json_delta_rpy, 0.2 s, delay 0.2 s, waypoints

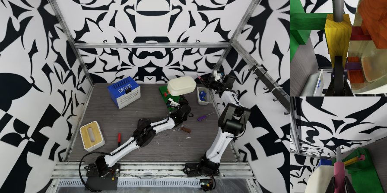R 566 -385 239, 75 62 -22, 14 -48 -87, 16. L 468 -238 152, 99 -17 1, -1 0 100, 12. Camera -115 53 894, 62 -1 -78, 0 -100 0

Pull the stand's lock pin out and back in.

{"right": {"position": {"x": -0.4, "y": 0.4, "z": 3.5}, "rotation": {"roll": -0.2, "pitch": -0.6, "yaw": -0.8}, "grip": 0.00}, "left": {"position": {"x": -0.1, "y": 0.5, "z": 0.2}, "rotation": {"roll": 19.7, "pitch": -3.1, "yaw": -0.1}}}
